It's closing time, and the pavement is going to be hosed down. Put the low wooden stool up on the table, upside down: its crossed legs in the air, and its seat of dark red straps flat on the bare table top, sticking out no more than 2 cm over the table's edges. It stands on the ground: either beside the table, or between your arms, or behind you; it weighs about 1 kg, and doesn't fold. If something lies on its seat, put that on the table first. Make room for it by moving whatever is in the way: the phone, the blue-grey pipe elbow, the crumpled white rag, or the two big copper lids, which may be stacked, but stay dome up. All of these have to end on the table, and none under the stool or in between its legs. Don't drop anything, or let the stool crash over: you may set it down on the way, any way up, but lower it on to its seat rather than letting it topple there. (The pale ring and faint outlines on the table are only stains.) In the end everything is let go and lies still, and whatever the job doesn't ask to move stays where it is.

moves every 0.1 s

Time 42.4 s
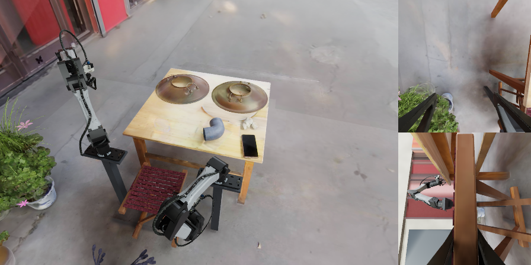C544 R469767416434500576501600502030 L337697553509596528596499472092

R503482496500504501490
R505486501500505501490
R506488502500505500490
R505488501500505501490
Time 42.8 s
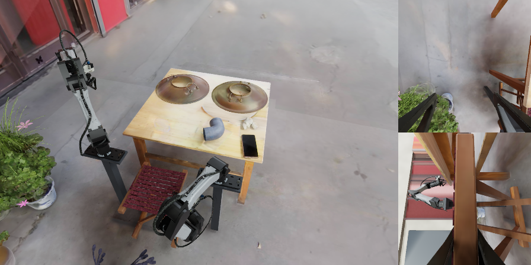C544 R469765415436500577502600502030 L337697553509596528596499472092

R504488500500504501490
R501490498499503502490
R500492497498501502490
R499495497
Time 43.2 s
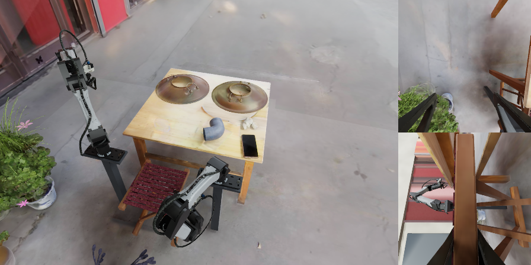C544 R470763415439500579502600502030 L337697553509596528596499472092

R499498499
hold
hold
hold
L489501490498498503500
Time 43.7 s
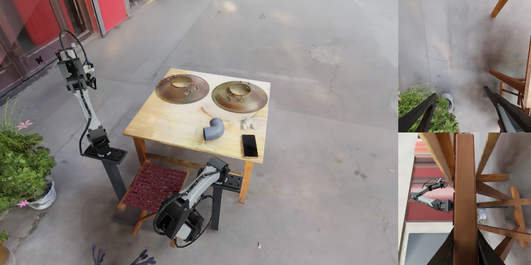C544 R470762415438500578501600500030 L337697553509596528596499472092

L478502480496497505500
L463502465493495509500
L454498454491495512500
L452494444489495514500
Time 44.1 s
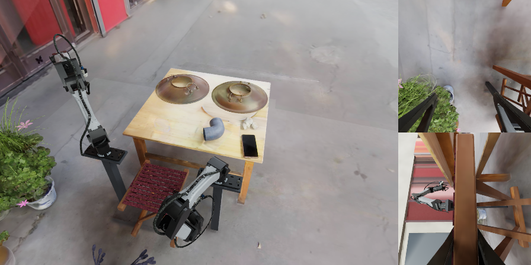C544 R470762414438500578501600500030 L328701546504598521598501478092

L454489438488496515500
L457486434487497514500
L460486431485498514500
L465488428483498512500
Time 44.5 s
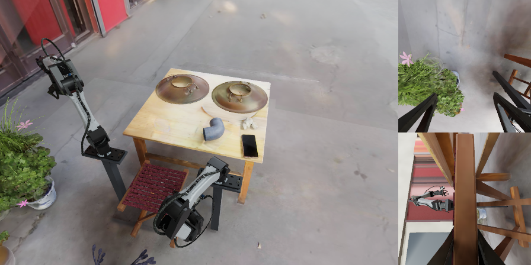C544 R470762414437500578500600500030 L313700527491599510598510485092

L470488425482498511500
L475487423481498510500
L478485422480498509500
L483483421479498507500
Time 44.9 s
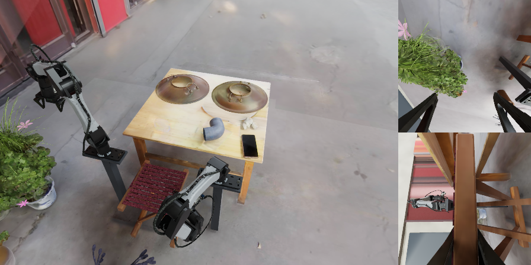C544 R470762414437500578500600500030 L303700505483598492598516489092

L487483420478499506500
L493482418477499503500
L498481417477499502500
L504479418476498500500
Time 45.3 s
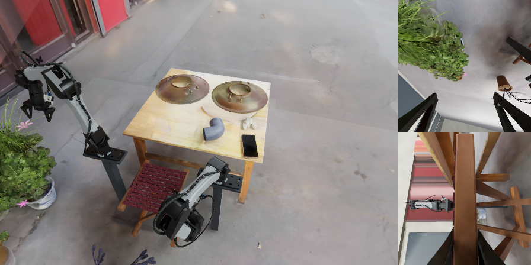C544 R470762415437500578501600501030 L298698478482594470598517492092

L509479418476498499500
L514477419475498497500
L518476419475498495500
L523474422475498493500
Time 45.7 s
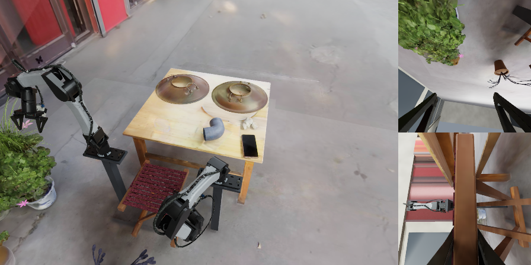C544 R470762415437500578501600501030 L301694453487586450599512495092

L527474425475498491500
L528475436478499491500
L527476445480500491500
L519480465485501493500
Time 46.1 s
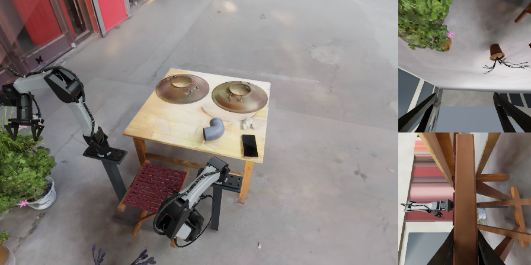C544 R470762415437500578501600501030 L307690435495576436600504498092

L513484480490502495500
L508487490493503496500
L508489493495502497500
L508490494496502497500
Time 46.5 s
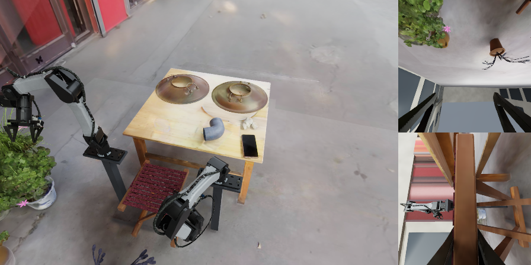C544 R470762415437500578501600501030 L308689432496574433600502497092

L508490494496501498500
L507491495497501498500
L505493496
L503496498
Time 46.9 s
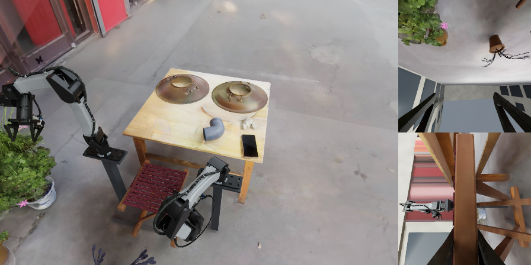C544 R470762415437500578501600501030 L310687431497572431600500496092

hold
hold
hold
hold
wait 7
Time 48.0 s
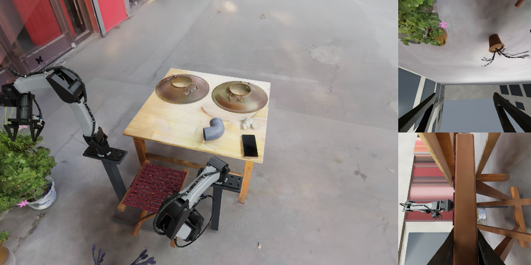C544 R470762415437500578501600501030 L310687431497572430600499495092

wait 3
R499489493497503504490
R499477487494505507490
R496463481490509510490
R492451475487510513490
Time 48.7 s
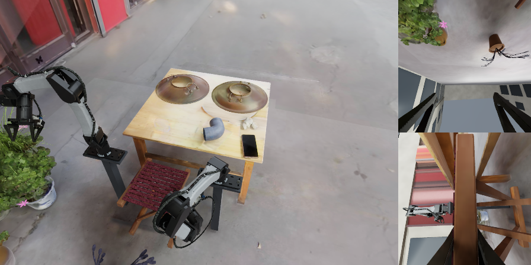C544 R470758413443501582496600496030 L310687431497572430600500495092

R488439472484511516490
R485433472482511518490
R483426478482511518490
R481422483482511517490
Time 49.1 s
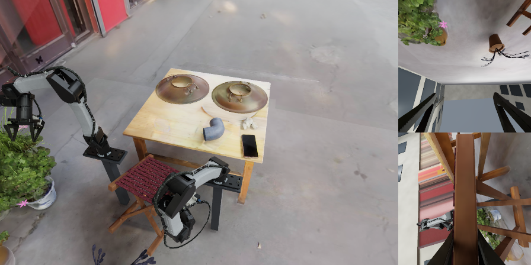C544 R467743406453510588480596478030 L310687431497572430600500495092

R478421490482510516490
R475421495482510514490
R473427498483509511490
R470433497483508507490
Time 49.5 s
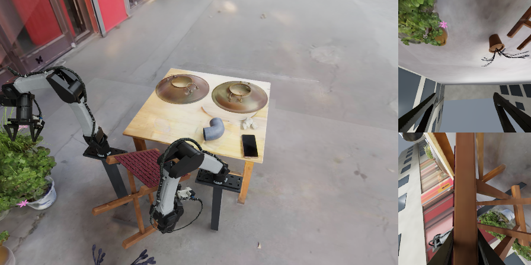C544 R464723406468525591462585463031 L310687431497572430600500495092

R467444495483507504490
R466451493483506502490
R467461493484507500490
R469467495484507499490
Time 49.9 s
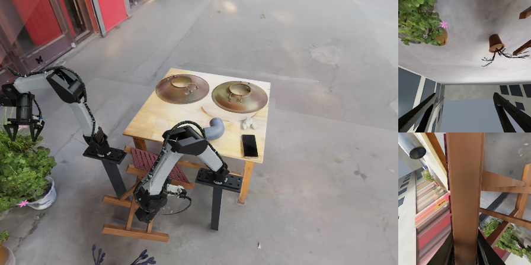C544 R459715405487547587456576452031 L310687431497572430600500495092

R474471499484508498490
R478471502485508498490
R477467505486507502490
R477464507486508504490
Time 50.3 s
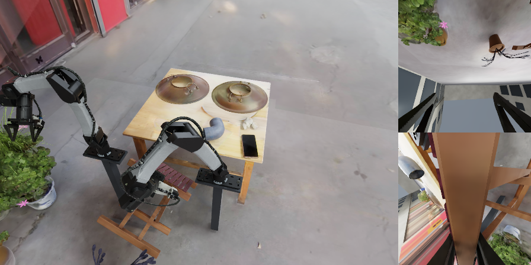C544 R456717405510568573449566445031 L310687431497572430600500496092

R481460508485509505490
R486458508483509506490
R490452507482509508490
R493449506481509509490
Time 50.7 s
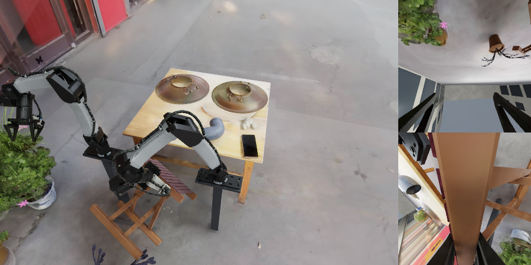C544 R454714407521581555437554445031 L310687431497572430600500496092

R493445504480509512490
R493443502479508514490
R494439498479507519490
R494437495478506522490
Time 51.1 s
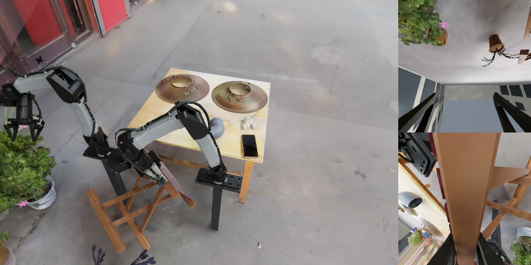C544 R456706409523591536425540448030 L310687431497572430600500496092

R497433492477505526490
R498431489477504529490
R499430486477502533490
R499430483477501537490
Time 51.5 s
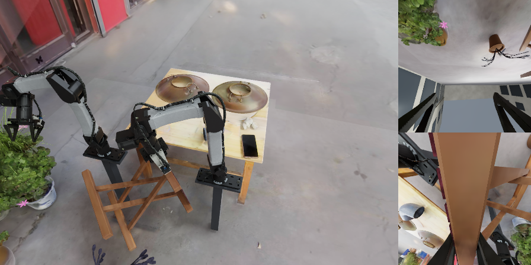C544 R462691409512598518415520451030 L310687431497572430600500496092

R499432482478499540490
R497433480478498544490
R488432478478497550490
R477429476478496558490
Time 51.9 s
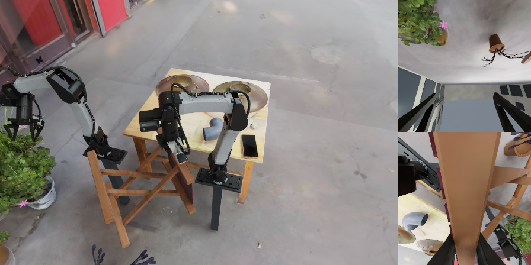C544 R477679409496600506412500453030 L310687431497572430600500496092

R467424476479496564490
R458418476479496570490
R450411478480496574490
R445403480481497577490
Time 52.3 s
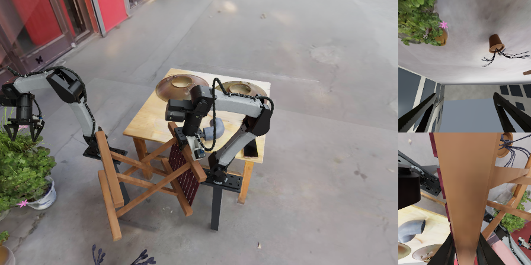C544 R487675409472596498414474456030 L310687431497572430600500496092

R439396484483499579490
R434387489485502583490
R430382496486506587490
R429374504487510594490
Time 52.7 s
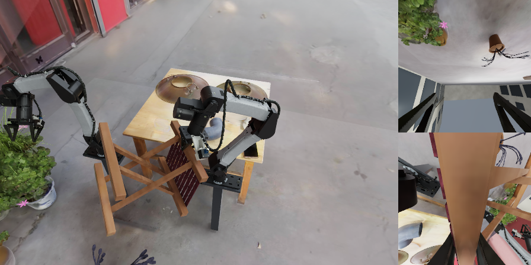C544 R488675409465594497415467458030 L310687431497572430600500496092

R425367515489516601490
R420359526491522608490
R413355539494529613490
R406352552497536618490
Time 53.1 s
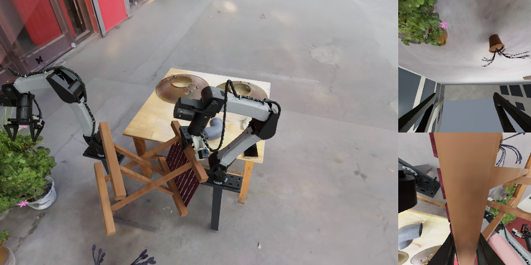C544 R488675409464593497415466459030 L310687431497572430600500496092

R399353568500544621490
R391356584503552622490
R384364602506561620490
R379371620509571619490
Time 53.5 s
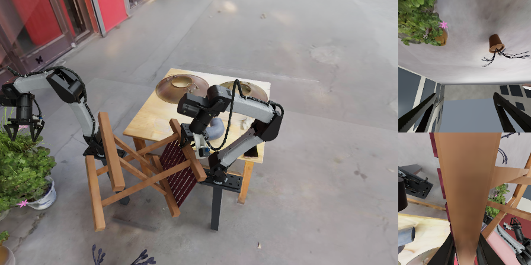C544 R486671408453588493420455461030 L310687431497572430600500496092

R382374621510571616490
R378383637512578616490
R379384636513578615490
R380385636512578614490
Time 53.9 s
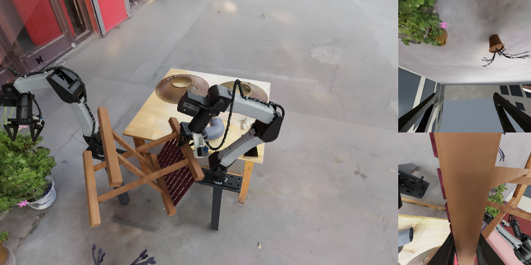C544 R485670408451587493421452462030 L310687431497572430600500496092

R381386635512577613490
R381386635512577613490
R381386635512577613490
R381386635512577613490
R382387635512577613490
R383388635512577612490
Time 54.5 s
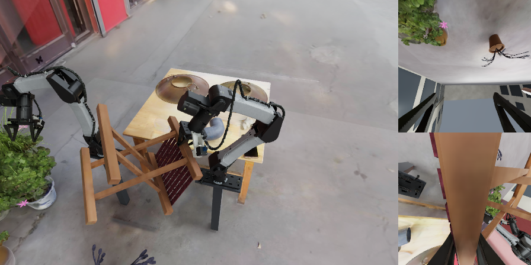C544 R484669408448585493422450463030 L310687431497572430600500496092

R378397652514585611490
R381400651514585609490
R384402649513584607490
R386402648513583606490
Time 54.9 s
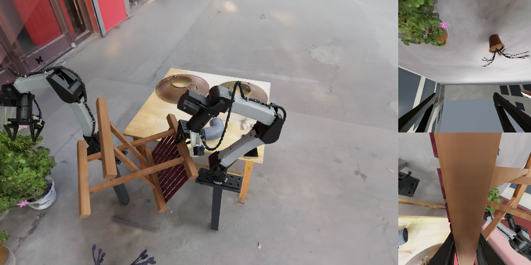C544 R481668410444583496423446465030 L310687431497572430600500496092

R381413663515590606490
R382412661515589606490
R383411660515588606490
R384410659515588606490
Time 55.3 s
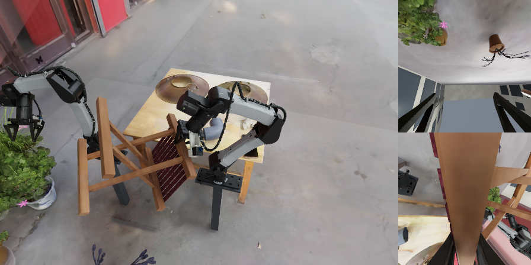C544 R481669411444583497423446466030 L310687431497572430600500496092

R384410659515588606490
R385410658515588605490
R386410658515587605490
R386410658515587605490
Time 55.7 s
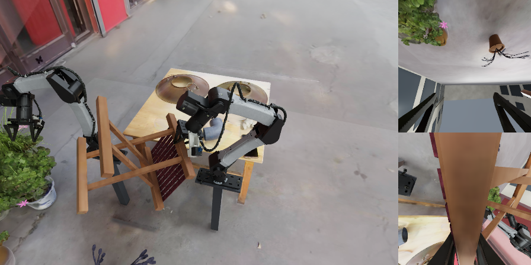C544 R480669411443582498423445466030 L310687431497572430600500496092

R387410657515587605490
R388410657515586605490
R388409656515586604490
R388409656515586604490
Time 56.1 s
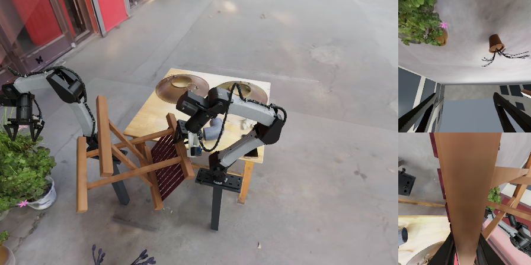C544 R480669411442582499423445467030 L310687431497572430600500496092

R389409656515586604490
R389410655515585604490
R500500500500500500490
R500500500500500500490
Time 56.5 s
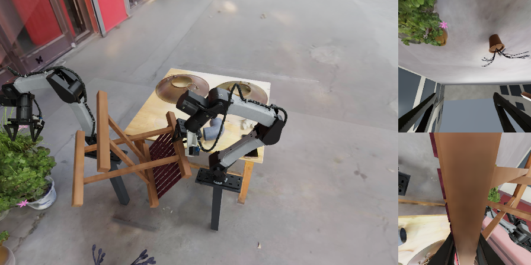C544 R480670413443582501422446469030 L310687431497572430600500496092

R498498499
R483488498500499509490
R461474497499498520490
R448467497499499527490
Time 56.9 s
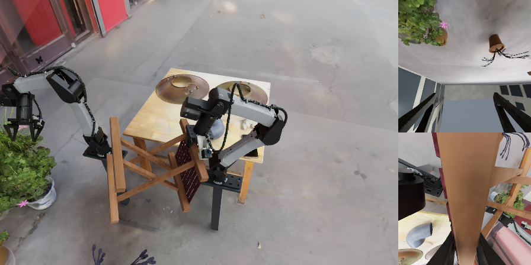C544 R493677413463593502411465469031 L310687431497572430600500496092

R440463496499498531490
R440463496499498531490
R442464496499498530490
R446466496499498528490
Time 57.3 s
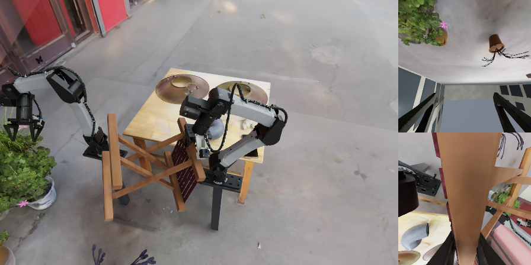C544 R490676413458591502413461469031 L310687431497572430600500496092

R450468497499498526490
R454470497499499524490
R458472497499499522490
R461473497499499521490
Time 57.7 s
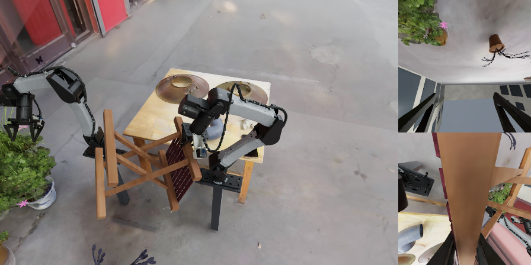C544 R487674413453588501416456469031 L310687431497572430600500496092

R465475498499500520490
R468476498499500518490
R472478499499500516490
R475480499499500515490
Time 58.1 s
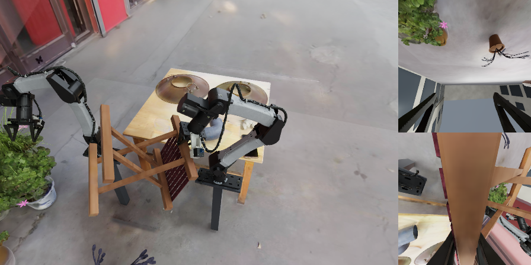C544 R483672413448586501419451469031 L310687431497572430600500496092

R478482499500500513490
R481484499500500511490
R484486500500500510490
R485487500500501509490
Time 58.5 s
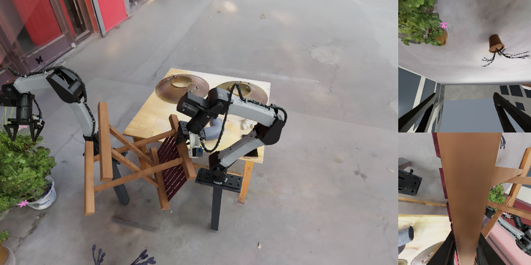C544 R482671412446584500420449468031 L310687431497572430600500496092

R486488500500501509490
R486488501500501509490
R486488501500501509490
R485488501500501509490
R486488501500501509490
R478480490498500514490
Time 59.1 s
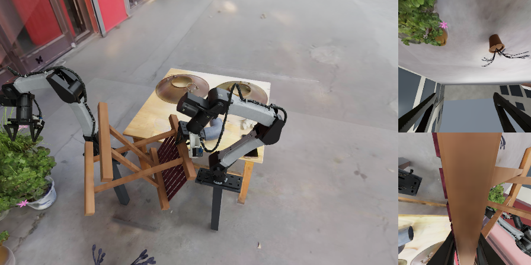C544 R482671412446584500420449468031 L310687431497572430600500496092

R471473479497500519490
R470468474495501522490
R469465474492504524490
R471462481491510526490
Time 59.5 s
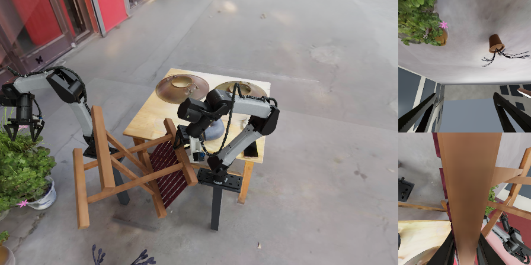C544 R480669404441581493427443462031 L310687431497572430600500496092

R472460488491515527490
R474457495492518529490
R474454500491519531490
R474451508490521534490
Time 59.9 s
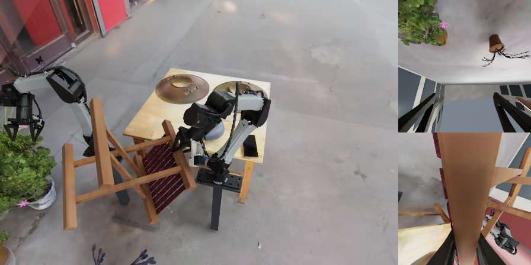C544 R479664396431572488435432465031 L310687431497572430600500496092

R474450514490522535490
R474451523491525536490
R474456528492528535490
R475463535494530533490
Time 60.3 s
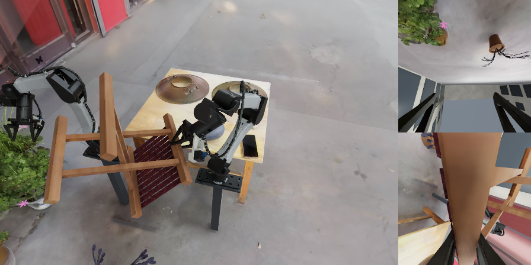C544 R478656397418555487448418476031 L310687431497572430600500496092

R477468539496532531490
R479473544498534528490
R482474547499535527490
R484476549500537526490
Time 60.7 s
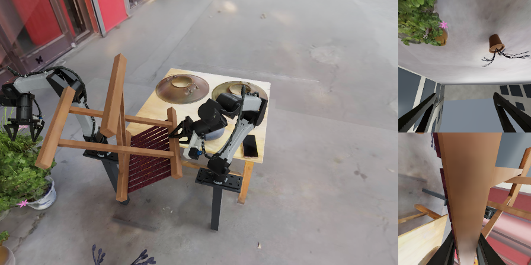C544 R476654404410543499458411485031 L310687431497572430600500496092

R486478551500538525490
R488480553501540524490
R491482554503540522490
R494484553504541521490
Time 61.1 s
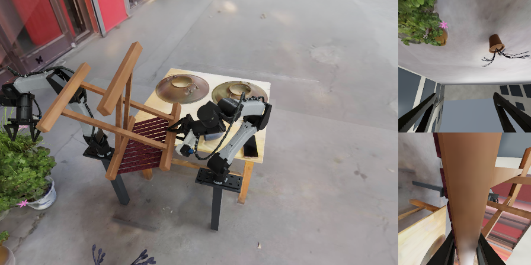C544 R474655411407534515465407493031 L310687431497572430600500496092

R496487551505540519490
R497491549505540517490
R498494548506540515490
R499498547506540513490
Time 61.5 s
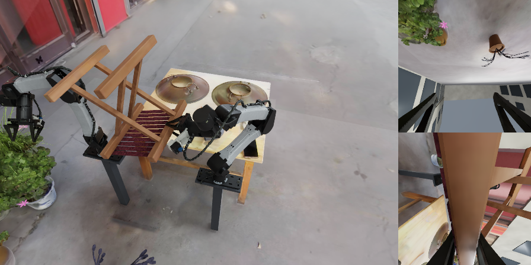C544 R471655421411524539473404499031 L310687431497572430600500496092

R499501546507540512490
R499505544507540511490
R498509542507540510490
R497514541507539508490
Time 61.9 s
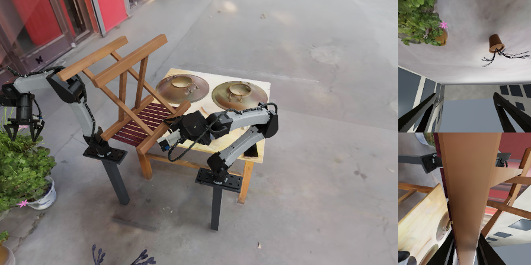C544 R468658429421520559478402503031 L310687431497572430600500496092

R497518540506539508490
R497523541506538507490
R500525542506538508490
R508515535505532509490
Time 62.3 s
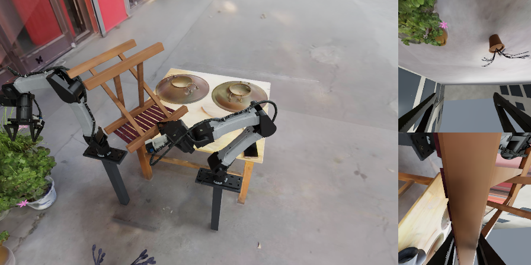C544 R458669437438519576477403506031 L310687431497572430600500496092

R511514535505532510490
R512517536506533508490
R513519535506532507490
R516527536507532505490
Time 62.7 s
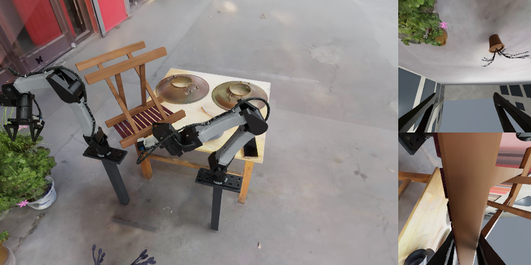C544 R453676443449518584482402511031 L310687431497572430600500496092

R518528536507532504490
R519523534508531506490
R520523535508532507490
R522522536509532508490
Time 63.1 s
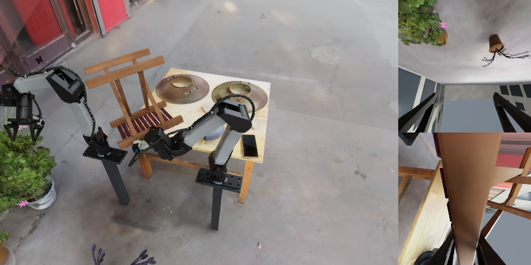C544 R448686449458520589482403513031 L310687431497572430600500496092

R523518534509532509490
R524518535509533509490
R525515534510532510490
R524506530511531510490
